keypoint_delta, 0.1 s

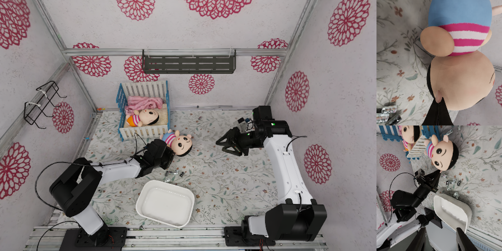R 125 608 402, -71 65 25, 63 76 -19, 40. L -89 800 481, 44 65 62, 37 -76 54, 2. Camera 889, -1 77 64, 100 2 0

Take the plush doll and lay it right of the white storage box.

R500500500503503499497496501 L485487502543485472545481482
